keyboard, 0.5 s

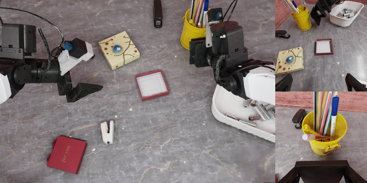R 183 610 457, -9 58 81, 99 -2 13, 75. L -125 561 337, 82 50 28, 27 8 -96, 93. Camera 710, -2 90 45, 100 2 0

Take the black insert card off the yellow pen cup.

R> a62 r15 s76 k20 q14 l10 x5
